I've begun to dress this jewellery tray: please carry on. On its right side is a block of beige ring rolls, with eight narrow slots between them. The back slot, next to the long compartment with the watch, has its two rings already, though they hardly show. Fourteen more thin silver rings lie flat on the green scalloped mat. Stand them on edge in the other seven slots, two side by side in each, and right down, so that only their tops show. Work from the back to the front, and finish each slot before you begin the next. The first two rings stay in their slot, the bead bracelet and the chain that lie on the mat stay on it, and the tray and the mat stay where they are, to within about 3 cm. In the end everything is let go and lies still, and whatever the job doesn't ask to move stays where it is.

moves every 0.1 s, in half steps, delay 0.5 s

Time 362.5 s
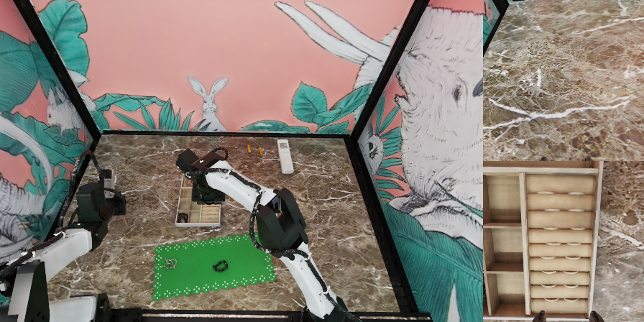C551 R477702367500598520600499502029 L395694371482554582598511514024

done
